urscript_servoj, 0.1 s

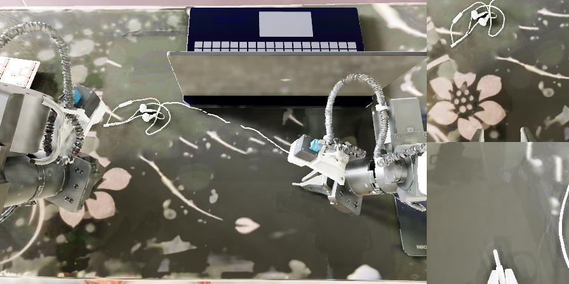R joints 4 88 32 -16 -38 -62, 251 -158 14, 19 63 -75, 95 -30 -1, 6. L joints -22 55 46 -51 2 3, 222 183 152, 46 -23 -86, -44 -90 0, 31. Camera -13 -15 691, 45 3 -89, 1 -100 -3
servoj([0.0731, 1.5443, 0.5529, -0.2739, -0.6602, -1.0853]) # right
rq_move(238) # right
servoj([-0.3890, 0.9521, 0.8091, -0.8905, 0.0353, 0.0565]) # left
rq_move(171) # left

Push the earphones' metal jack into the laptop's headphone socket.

servoj([0.0458, 1.4939, 0.5812, -0.3751, -0.6690, -1.1146]) # right
rq_move(255) # right
